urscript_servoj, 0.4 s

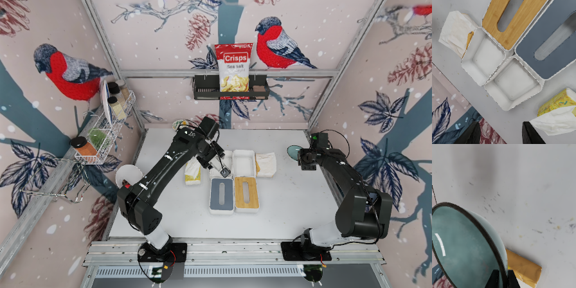R joints -7 86 67 -40 -2 84, 374 -351 144, 51 -4 -86, -86 1 -51, 8. L joints -33 93 101 -72 12 109, 294 68 261, 25 -41 -88, -50 72 -48, 39. Camera -142 82 873, 66 -1 -75, -1 -100 0
servoj([-0.1253, 1.4971, 1.1619, -0.6950, -0.0270, 1.4620]) # right
rq_move(232) # right
servoj([-0.5829, 1.6182, 1.7701, -1.2506, 0.2088, 1.9069]) # left
rq_move(145) # left

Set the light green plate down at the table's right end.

servoj([-0.1806, 1.6544, 0.9640, -0.3175, 0.0756, 1.5486]) # right
rq_move(255) # right
servoj([-0.5847, 1.6239, 1.7694, -1.2474, 0.2066, 1.9060]) # left
rq_move(143) # left
